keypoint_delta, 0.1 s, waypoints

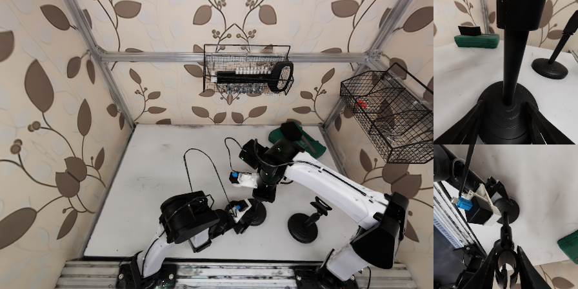R 152 619 280, 0 100 3, 28 -3 96, 33. L 130 770 277, 84 24 48, 50 -2 -87, 67. Camera 802, 0 77 63, 100 0 0

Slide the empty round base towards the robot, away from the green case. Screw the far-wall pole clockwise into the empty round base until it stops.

R501513504508498523498502456 L499509499497518501488515507
